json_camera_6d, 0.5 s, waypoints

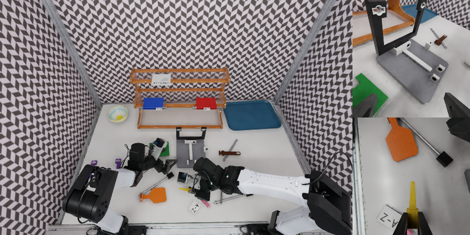R 64 307 781, -52 48 71, 18 -75 63, 15. L -33 184 887, 77 -15 62, 61 45 -66, 93. Camera 875, -2 -63 -77
{"right": {"position": [0.064, 0.307, 0.781], "rotation": [-0.836, -0.455, -0.305, 0.178, -0.752, 0.635], "gripper": 0.015}, "left": {"position": [-0.033, 0.184, 0.887], "rotation": [0.180, -0.882, -0.437, 0.607, 0.449, -0.656], "gripper": 0.093}}

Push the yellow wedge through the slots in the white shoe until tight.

{"right": {"position": [0.076, 0.245, 0.800], "rotation": [-0.685, -0.720, -0.110, 0.587, -0.636, 0.501], "gripper": 0.000}, "left": {"position": [-0.033, 0.184, 0.887], "rotation": [0.180, -0.881, -0.437, 0.605, 0.449, -0.657], "gripper": 0.093}}
